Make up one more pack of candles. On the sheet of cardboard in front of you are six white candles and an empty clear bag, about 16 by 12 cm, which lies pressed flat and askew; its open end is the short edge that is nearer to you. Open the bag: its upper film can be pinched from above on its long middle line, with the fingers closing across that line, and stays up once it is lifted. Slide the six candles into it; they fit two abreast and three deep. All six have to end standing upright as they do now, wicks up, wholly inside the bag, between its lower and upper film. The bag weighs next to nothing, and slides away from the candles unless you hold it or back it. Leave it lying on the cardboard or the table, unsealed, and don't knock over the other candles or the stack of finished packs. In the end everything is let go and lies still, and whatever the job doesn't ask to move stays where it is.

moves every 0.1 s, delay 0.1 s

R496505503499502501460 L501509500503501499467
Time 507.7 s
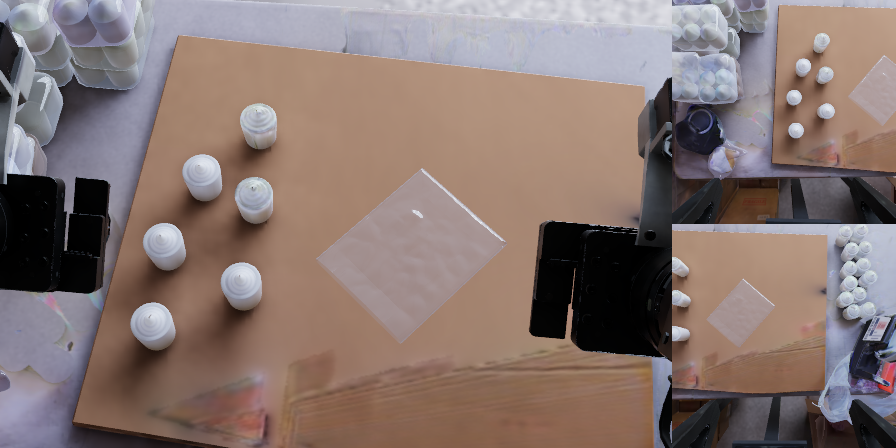C564 R547626302504588548600500491094 L450628312502588547600501492095

R492511507497504501460 L502517501507502499467
R485521514495507502465 L504526502512504498483
R481528519493511503485 L504523507520506498500
R482531521492514504493 L504518512523506498500
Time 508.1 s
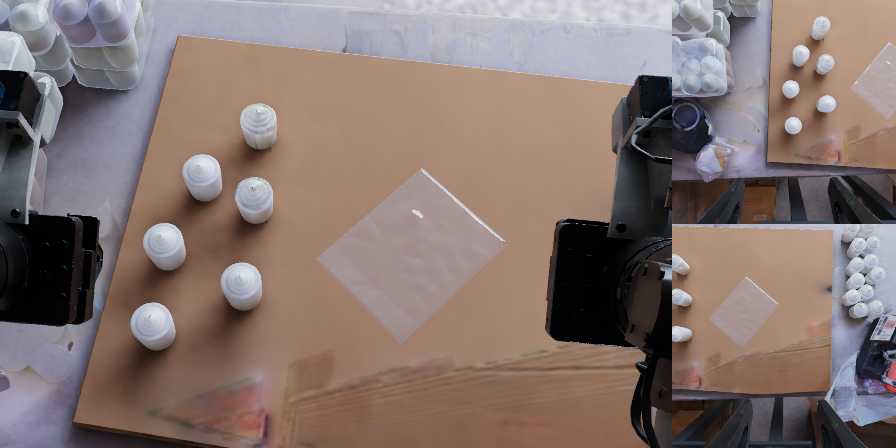C564 R542631306503590544599501490041 L451640309506588548600499491062

R483531522492517504500 L504515517525507499500
R484530522493518504500 L504514520525507499500
R482531522493518503500 L503515519525507499500
R487524516495515502500 L503505518522506499500
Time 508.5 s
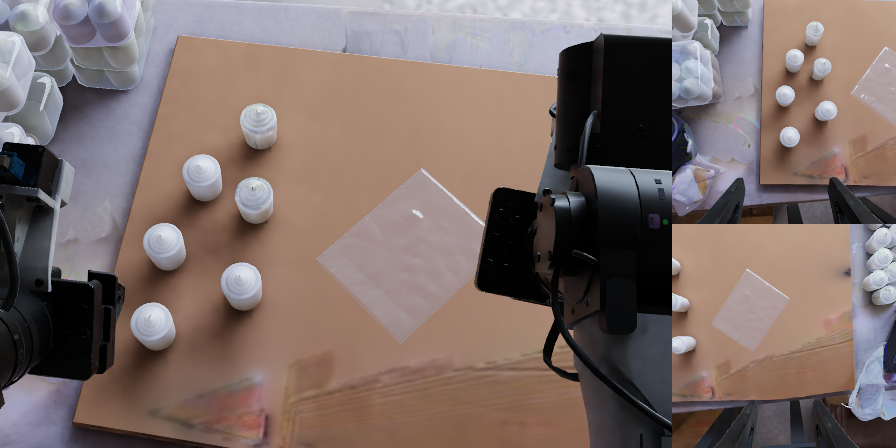C564 R535641313505594535597504477041 L452653309511580560599497487062

R487525516494515502500 L503503518522507500500
R486526517494516503500 L504504518523507500500
R481531520492516503500 L504513515523507499500
R485524516494513502500 L503505514520507500500
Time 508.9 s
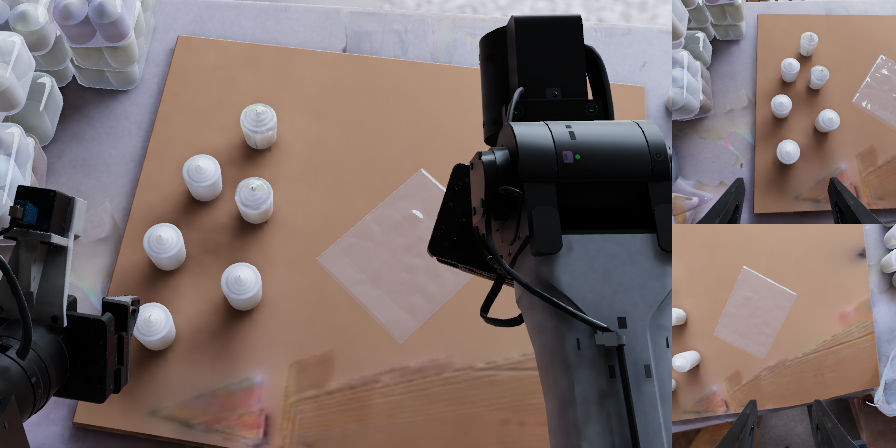C564 R529651318506596527594504465041 L453662310516571569598495483062

R485522517495513502500 L503501515521507500500
R484519519496514502500 L503499516522507501500
R480523522494515503500 L504507513522507501500
R484520517495513502500 L503500512519506501500
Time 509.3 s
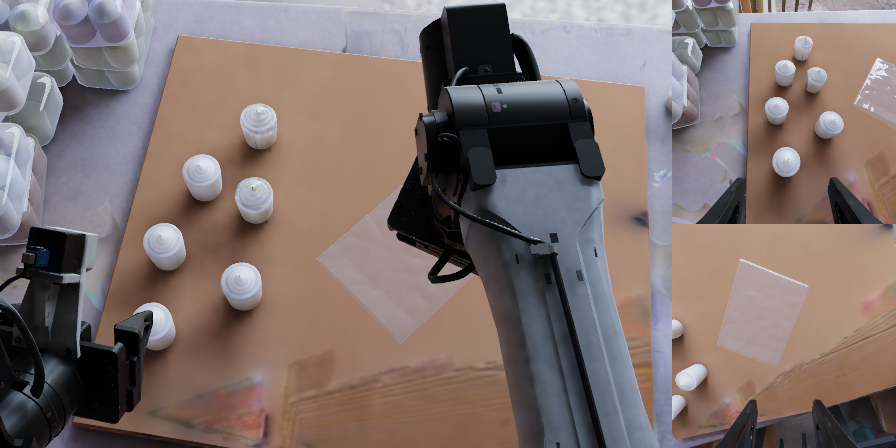C564 R524658323506598520590504456041 L454669310520563575598494479062

R485522516494514502500 L502496513517505502500
R484522516493515503500 L502493513515504503500
R480527520492515504500 L502500511513504503500
R484522512493511503500 L502498508510503502500
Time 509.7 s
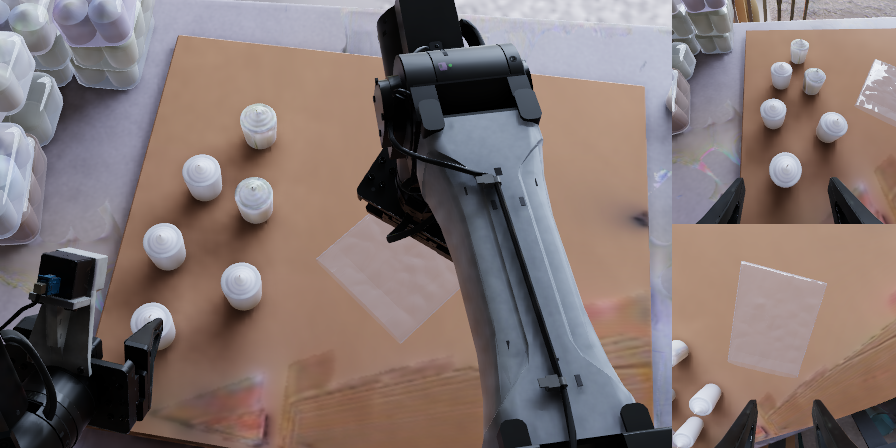C564 R519666330506599514584503446041 L454674312522556580597495477062

R489525509493511503500 L502501508510503502500
R493524510494511503500 L503502509510503502500
R494527513494511504500 L503508507509503501500
R496522509494508503500 L502501508508502501500
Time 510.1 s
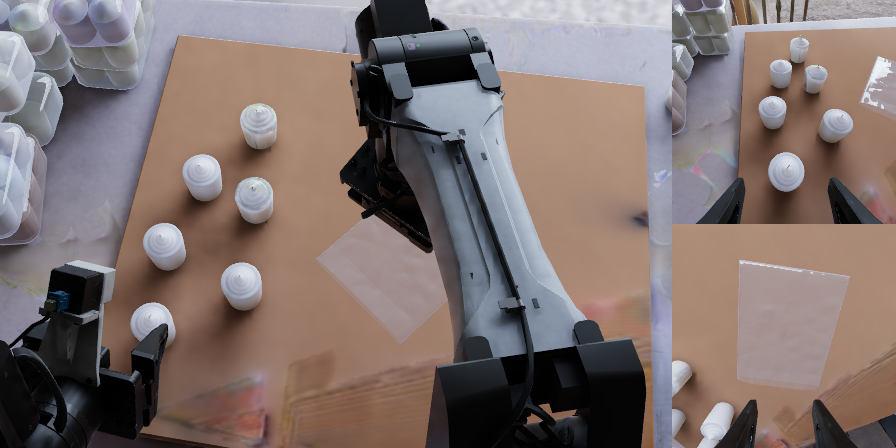C564 R516676336504600507577501437041 L455681312522553582597497476062

R500519505495506503500 L501496509509502501500
R503514505496506502500 L501493509509502502500
R505513505497506502500 L502496507508502501500
R506515504496505502500 L503496506507502501500
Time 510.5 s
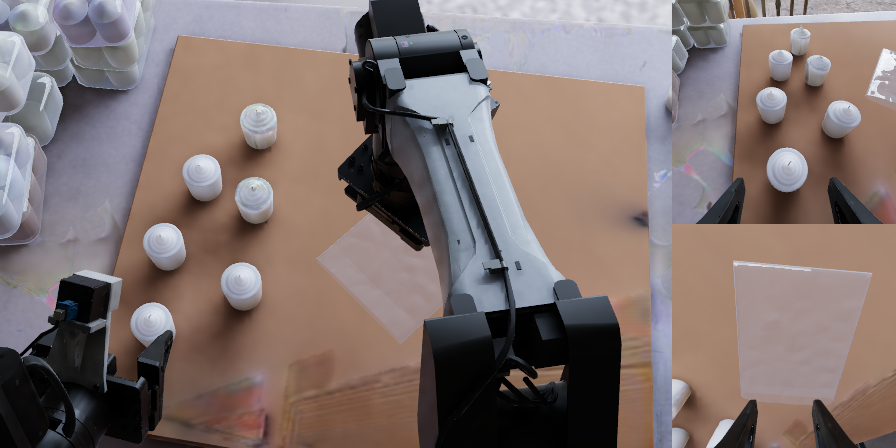C564 R515681337502600504575501433041 L455683312522552582597497475062

R504513503496504502500 L503495507507502501500
R503512502496503501500 L503495506507502500500
R503510501496503501500 L502495506507502500500
R503510501497503501500 L502495506506502500500
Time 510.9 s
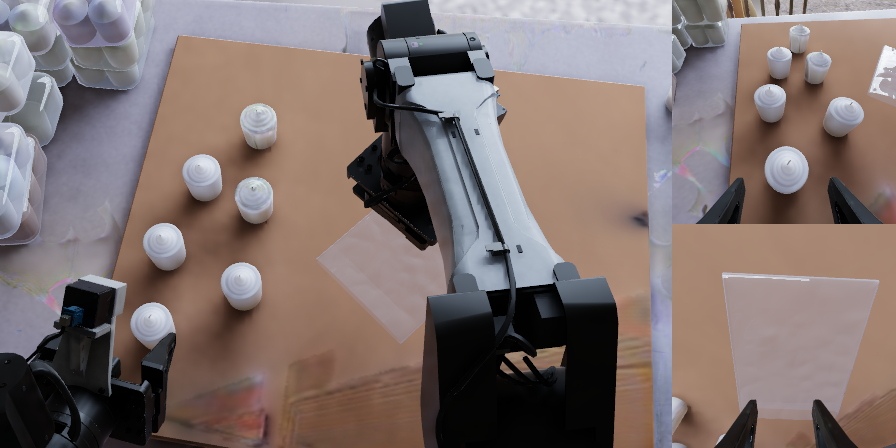C564 R517685339501600502573500431041 L455686312523551583597498475062

R504509501497504501500 L502494506506502500500
R504508501497503501500 L502492506506502500500
R502507499496503501500 L502492504506501500500
R501505498496502501500 L502491504506501500500
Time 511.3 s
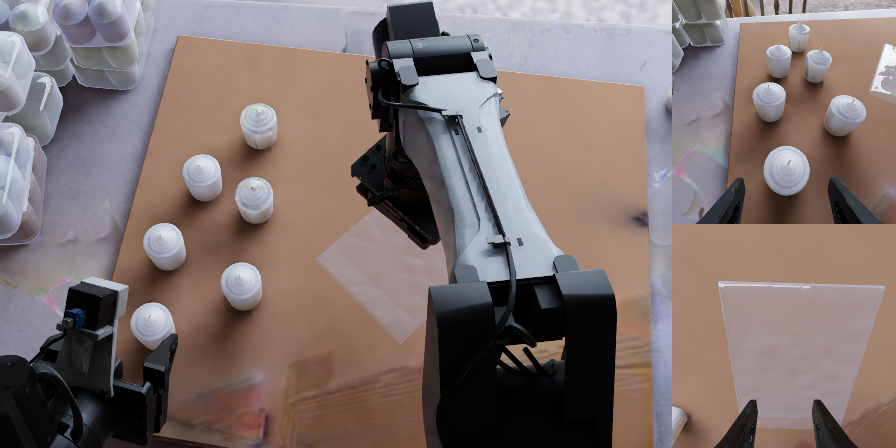C564 R518687340501600501571500430041 L455687313523550583597498474062

R501503498497502501500 L502491504505501500500
R501501497497501500500 L502491504505501500500
R501502497497501500500 L502491505505501500500
R501502496497501500500 L502492504504501500500
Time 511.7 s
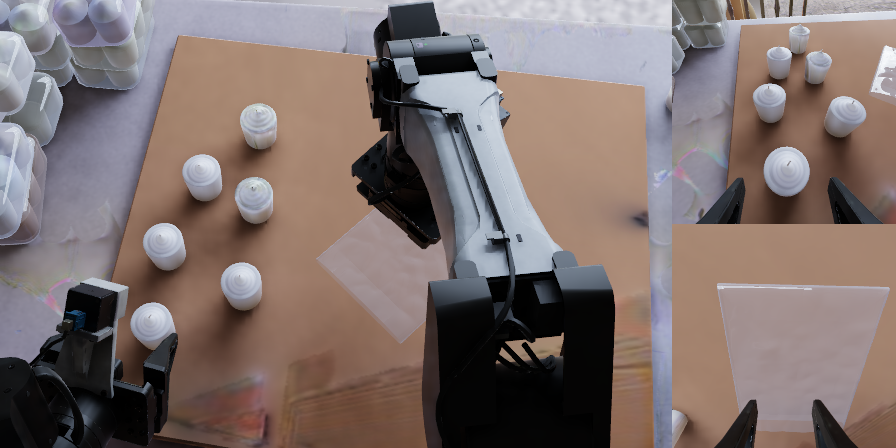C564 R518688341500600502571501429041 L455686313523549584597498475062

R501502495497501500500 L502494502503501500500
R501501495497501500500 L501497501
R501500496
R500500498
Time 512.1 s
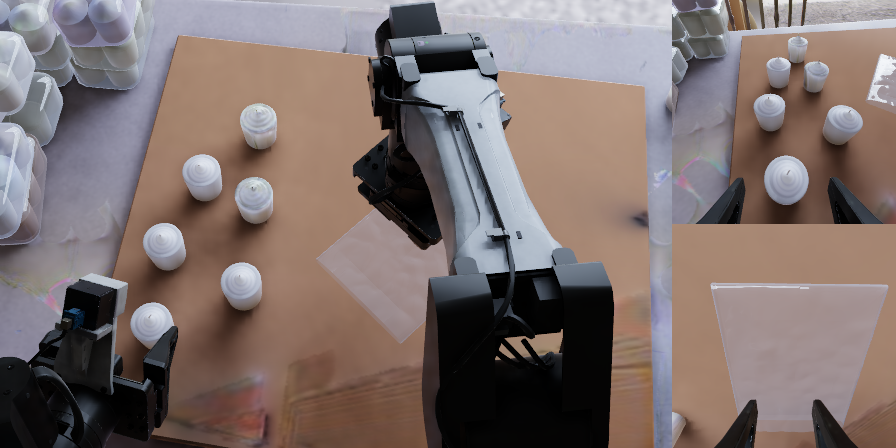C564 R518688340500600499570500429041 L456684314524546585597499474062

hold
hold
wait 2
R500504499500500500491 L500510502496500501500
R500508498500500500491 L501516505494500502500
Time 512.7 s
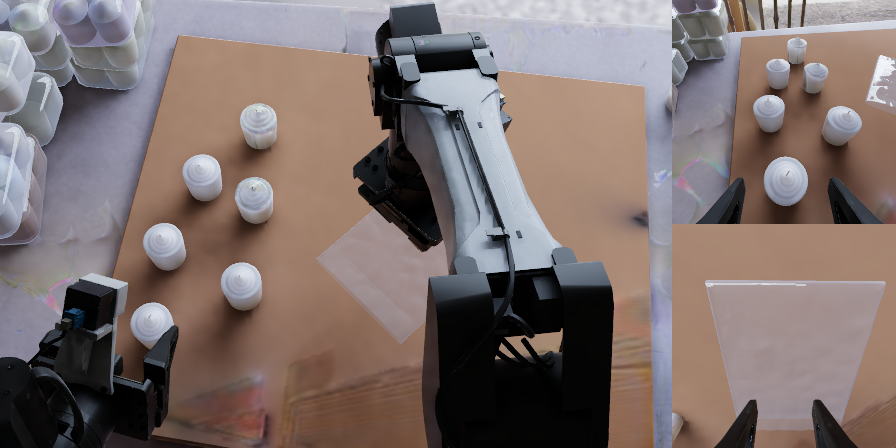C564 R518688339500600499570499429037 L456684314524546585596499473062

R501509498 L500515506494500502500
R501512497 L497512508495499503492
R501512497 L494504511498498504492
R501512498 L494501513500498505495
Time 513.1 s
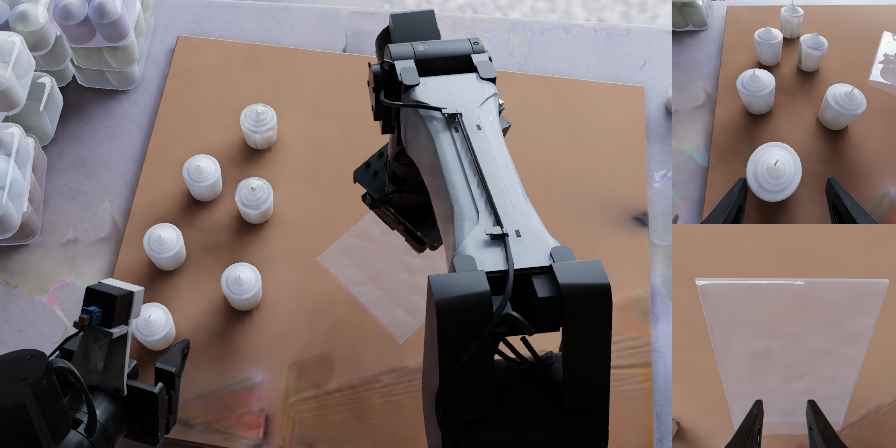C564 R518690338500600497570498429032 L458692313526555580596495472056

R500509499 L493500512500498505500
R500508500 L493499512501498505500
R500508499 L493499512500498505500
R501509499502501500500 L494500513500499504500
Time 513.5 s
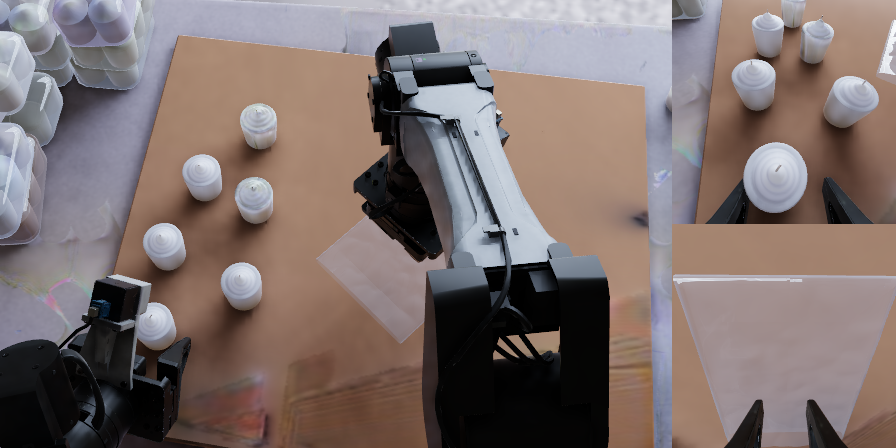C564 R518694337500600497570497429032 L458695314525558577596495472054

R501507499 L494500512500499504500
R500504501503501500500 L494498511501499504500
L494495509502499504500
R500498502503500500500 L494493509503499504500
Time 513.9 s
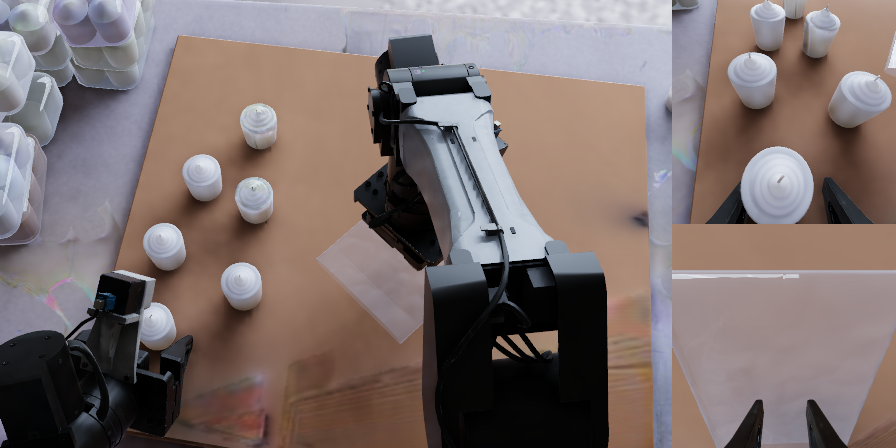C564 R518696337500600497569497428032 L458697315525560576596495472054

R500498501 L494494508502499504500
R500498500 L494494508502499504500
R500497500 L495494508502499504500
R500495501 L496496506502499503500
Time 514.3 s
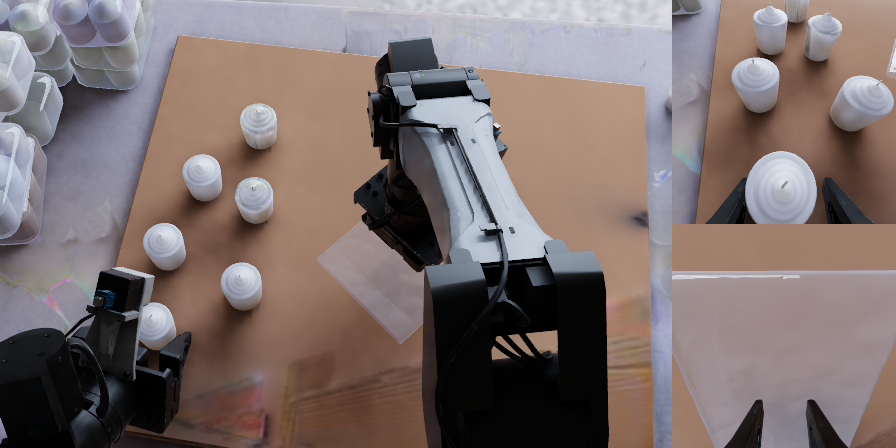C564 R518697336500600496569497428032 L457695317524559577596497473054

R500493503 L497499502
R500494502
R500496501
hold
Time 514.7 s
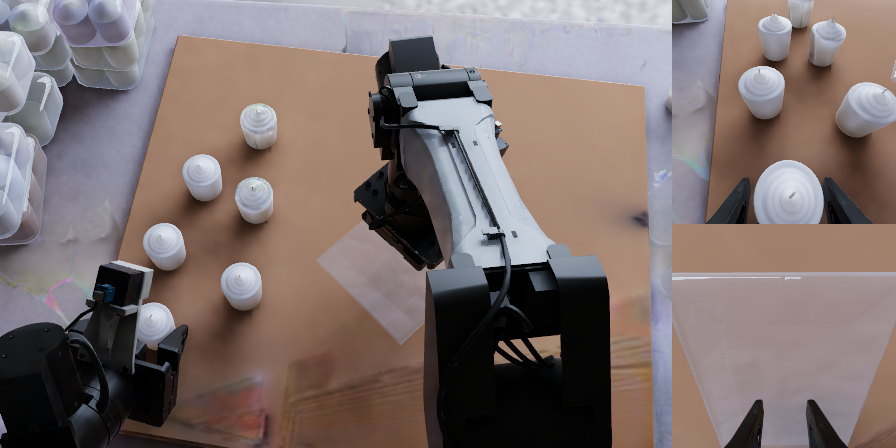C564 R518695337500600499569499428032 L457695317522559578596499473054

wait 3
R501503499
R501505499
R501507499
R500508500
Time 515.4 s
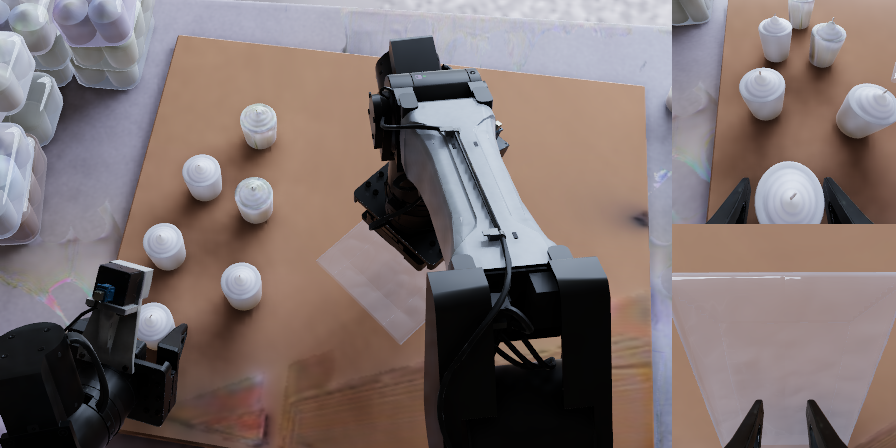C564 R518696337500600499569499428032 L457695318522558578596499473054

R500508501
R500509501
R501510501
R501511500
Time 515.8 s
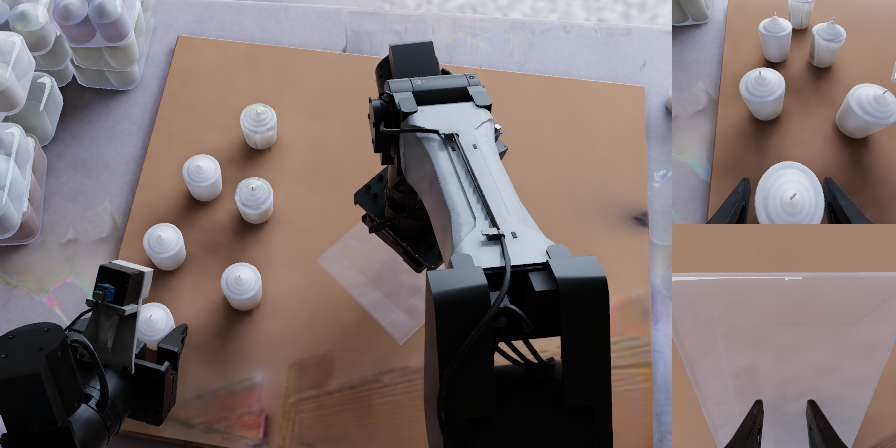C564 R518697337500600499569500428032 L457695318522558578596499473054

R501512500
R500513500
R500513500
R501514500
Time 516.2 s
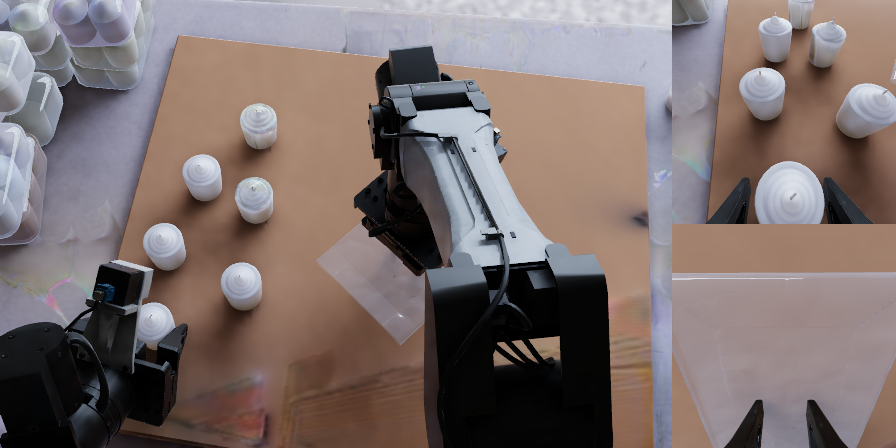C564 R518698337500600500569500428032 L457695318522558578596499473054

R501516500
R500500500500500500500
R500500500
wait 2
R500501501500500500468 L501501500499500500476
R500501501500500500468 L501501501499500500476
R500501501500500500489 L501501501499500500487
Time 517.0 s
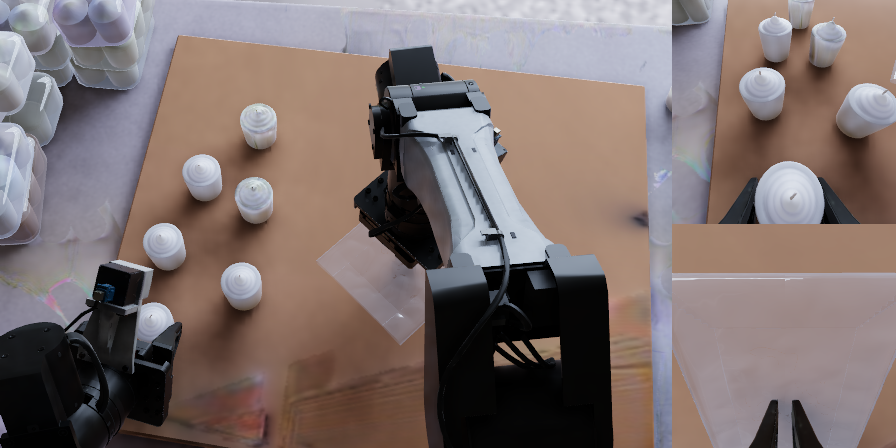C564 R518698337500600500569500428008 L457695318522558578596499473036

R500501501500500500494 L500500501499500500494
R500501501500500500494 L500491500503500499494
R500501501500500500494 L500481500507500498494
L515478498508502497504
L529480496507504497500
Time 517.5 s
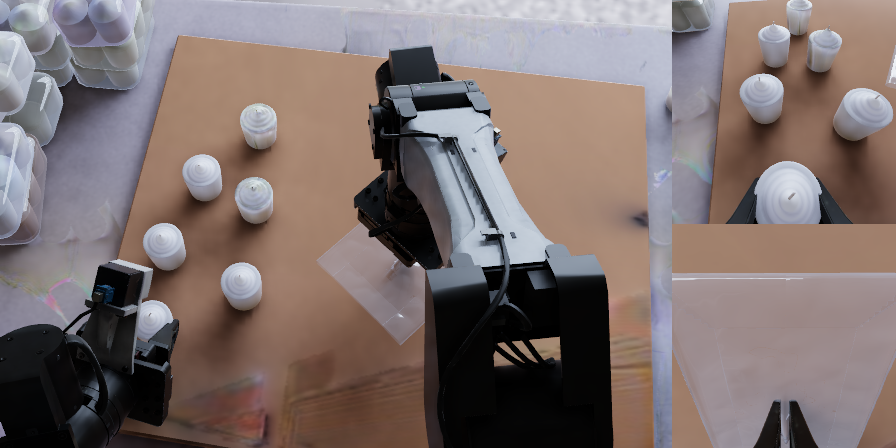C564 R518698337500600500569500428008 L457691318523554581596501473036

R500496501 L540490493503505497500
R501491500500498500494 L541497493500504498500
R501489500 L529501495498500499500
R502486498500497500494 L526501496498499500500
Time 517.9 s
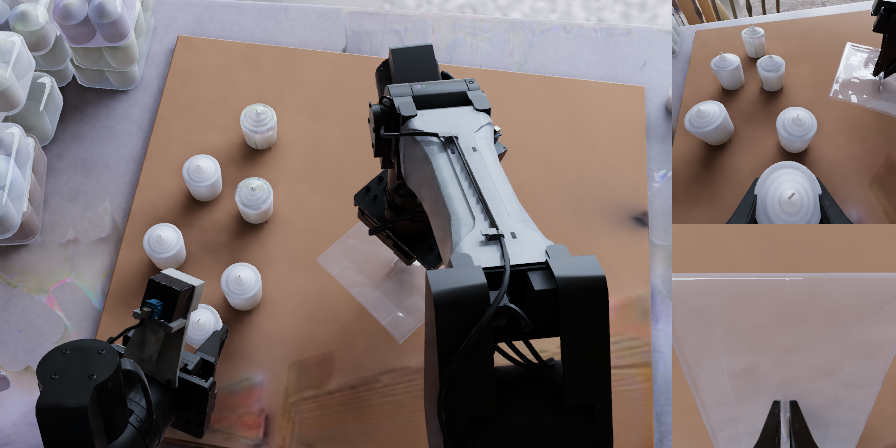C564 R518697338500600501570501428008 L473689314534551579592500460036

R504483496499497500494 L528499497499498501500
R504482496499497500494 L526499497499499501500
R507479495500492500494 L526498498500498500500
R509478494500487500494 L527497499500498500500
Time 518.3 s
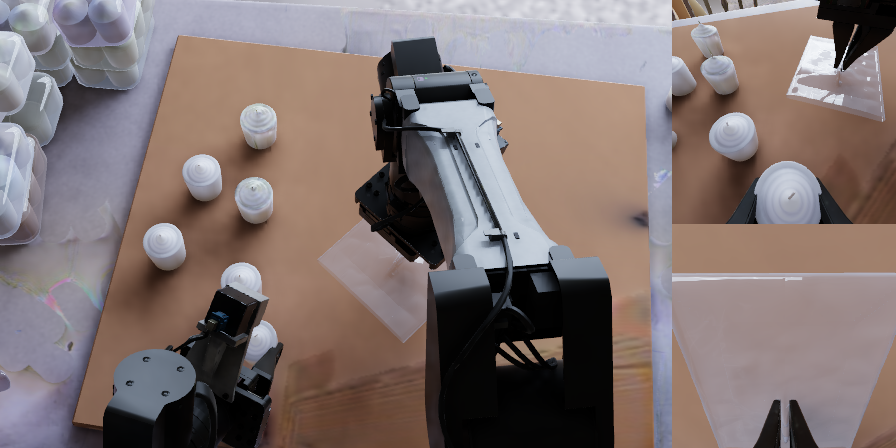C564 R519696337500600500571500430008 L484690312538553576589500455036

R509479492500486500494 L525496501
R510480492499483500494 L529491504502498499500
R510481491499481500494 L531487508504498499500
R509482492499483500494 L530484510505498498500
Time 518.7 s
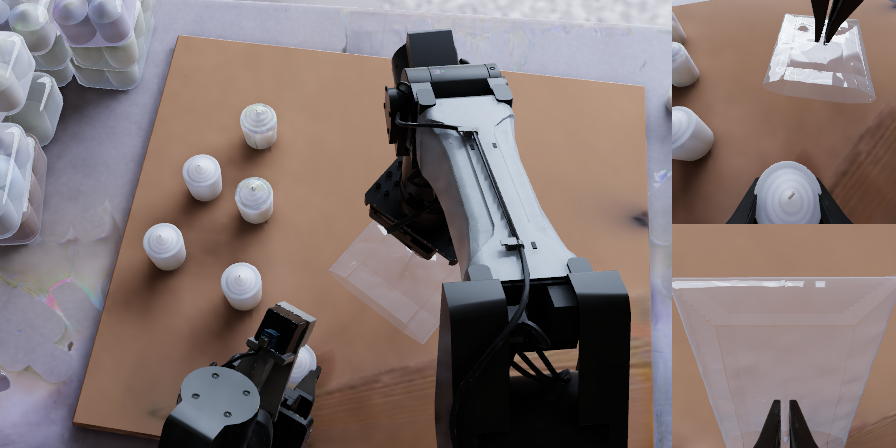C564 R522691336500600499581500441008 L495693307541558570586500449036

R510481491500482500494 L532484509505498498500
R510481491500482500494 L531485509504498497500
R510482491500483500494 L532485508504499497500
R507486492499487500494 L520486510504497497500
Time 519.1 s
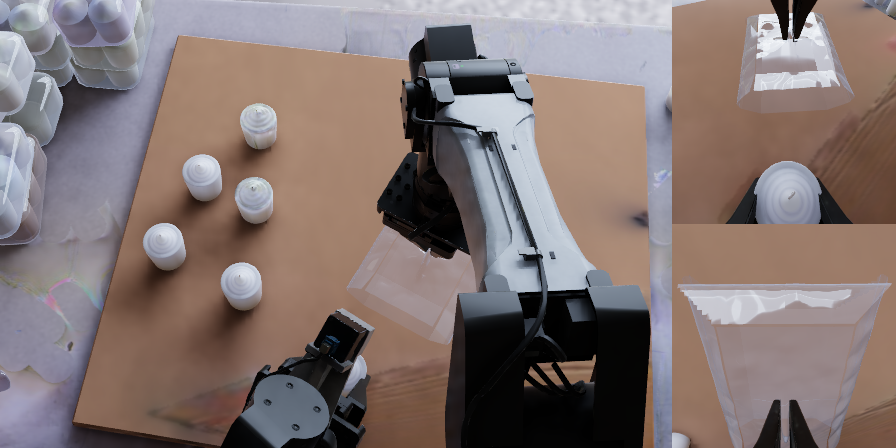C564 R524688335500600500588500452008 L505693306544558568584501445036

R504491493499491500494 L517486509504497497500
R502493494499495500494 L515487509504497497500
R501494496499497500494 L518488508504498498500
R501494496 L516487508504498497500
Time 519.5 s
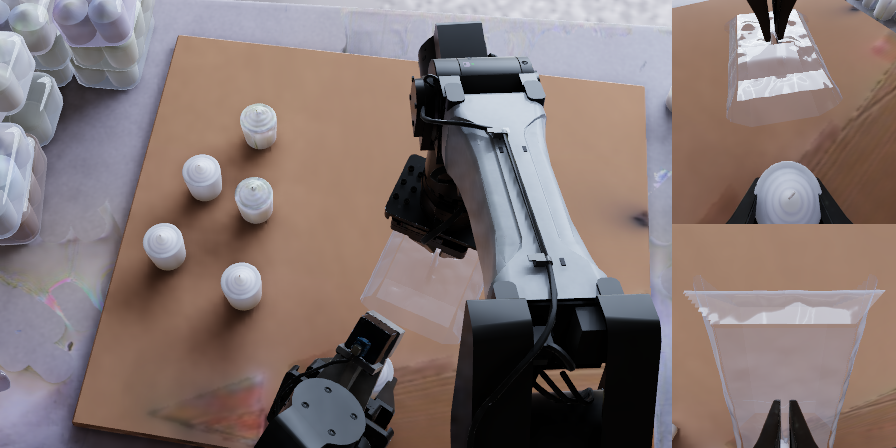C564 R525687334500600499591500459008 L511693305545558567583501444036

R501493496 L514487508504497497500
R501494497 L512487508504497497500
R501494499 L512488508504497497500
R501495500 L512488508504498497500
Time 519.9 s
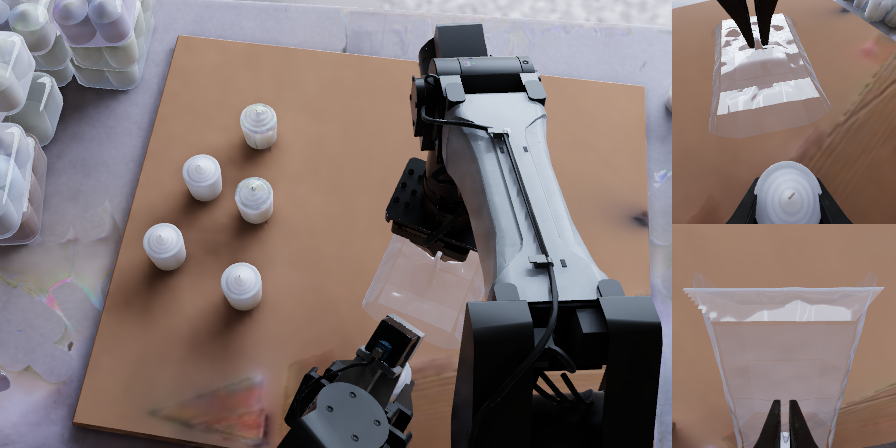C564 R525686333500600498592499461008 L514693305546558567582501443036

R500498501 L512488508503498497500
L510487508503497497500
L507487509504497497500
L504489508503497498500
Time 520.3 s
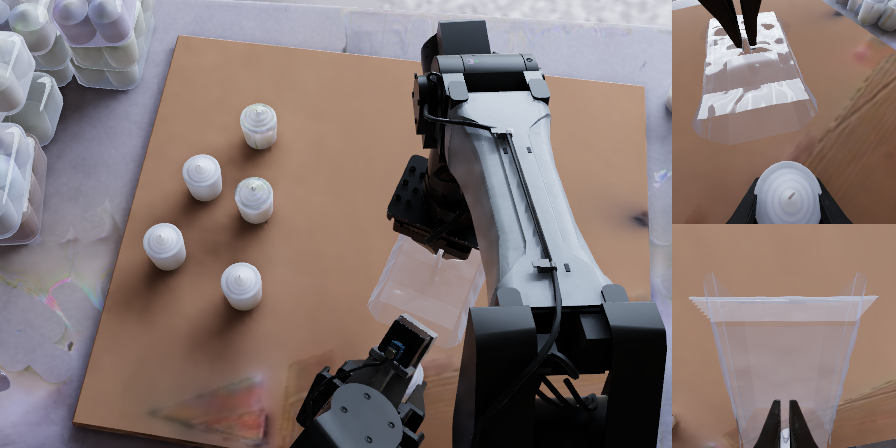C564 R525685333500600499592499461008 L517692305547558567581500442036

L502491508503497499500
L502490508503497499500
L502490507503497499500
L502492506502497499500
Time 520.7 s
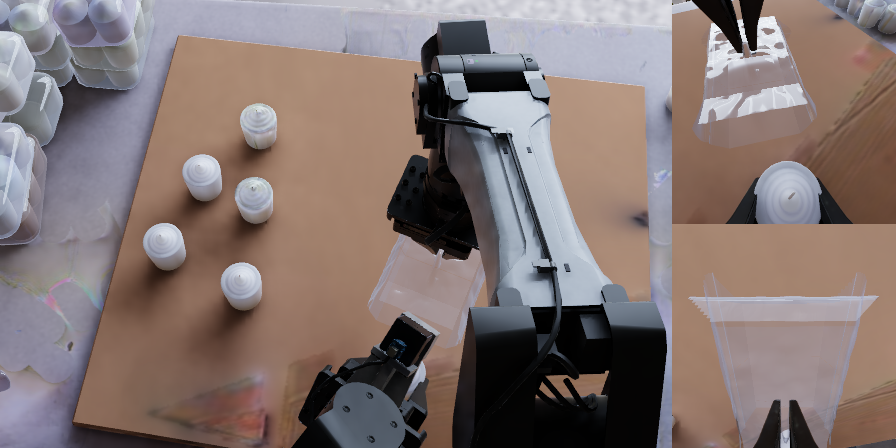C564 R525685333500600499592499461008 L517692305547557568582501443036

L501496503
L500498501
hold
hold
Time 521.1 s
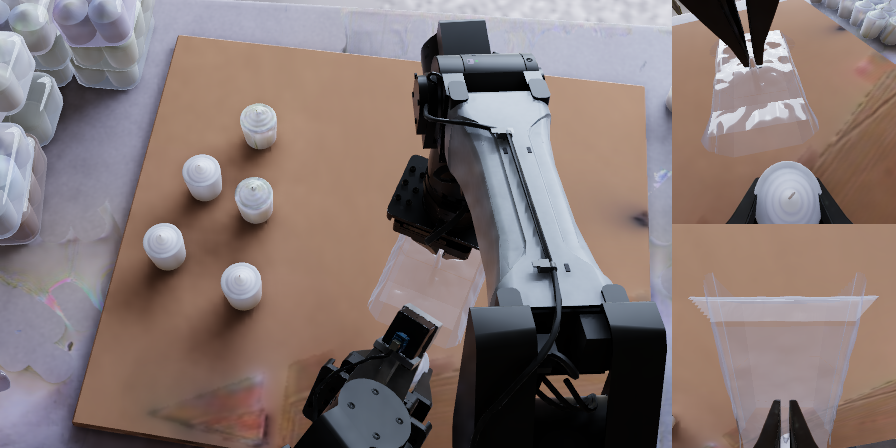C564 R525685333500600499592499461008 L518690307546555570583501444036

hold
hold
hold
hold
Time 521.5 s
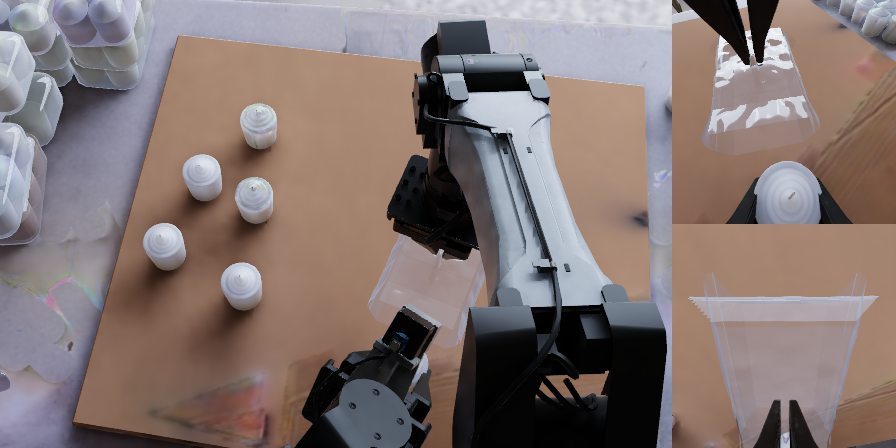C564 R525685333500600499592499461008 L517690307546556569583501445036

hold
R500500500 L503499506
R500498500 L506500511
L508501516500499500500
L509504517
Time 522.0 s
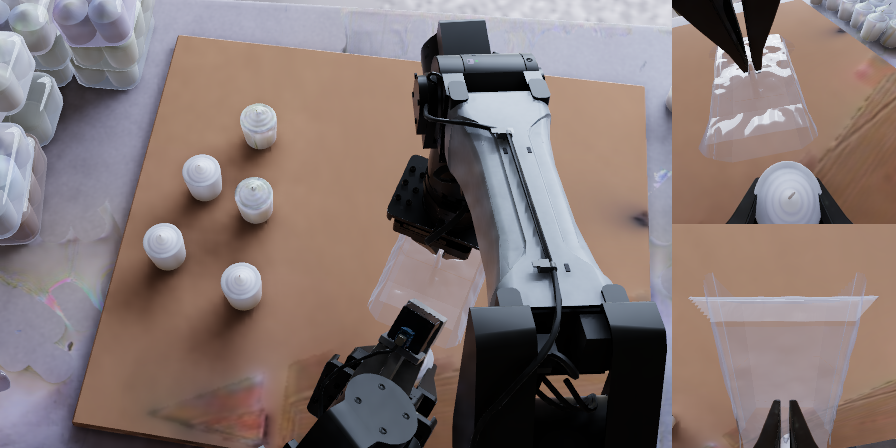C564 R525685333500600499592499461008 L520690308546556570583501445036

L506505517498499501500
L505505516
L502506510
L501509507
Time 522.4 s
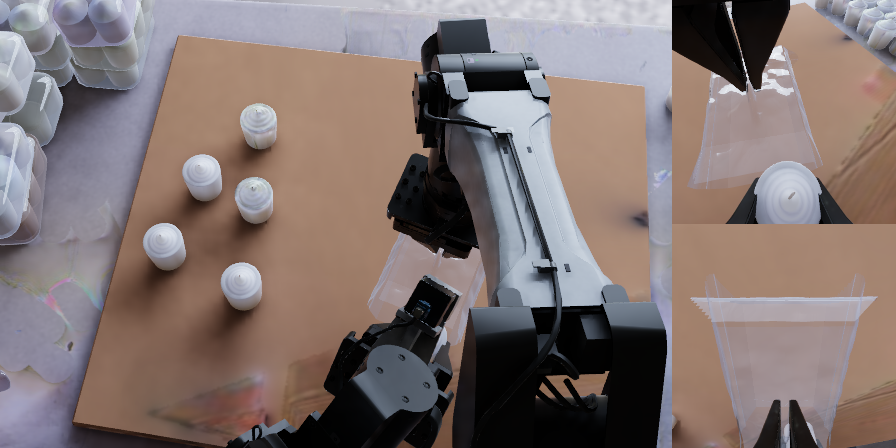C564 R525684333500600500592500461008 L522690313544556570584500446036

R500500498 L500510507
R500500498 L501508509498501501500
L502507509
L503506510499502501500
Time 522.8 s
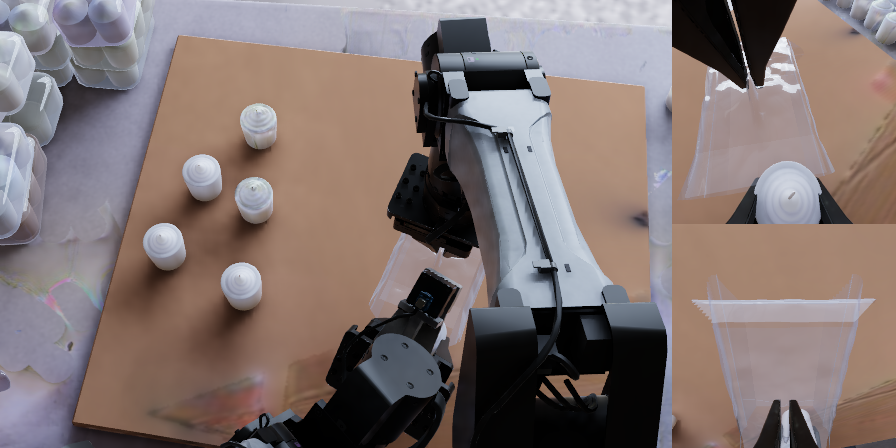C564 R526684333500600499592499461008 L522691315543557569585500447036

L502508509498502502500
L500508506
L500506503
L499507500
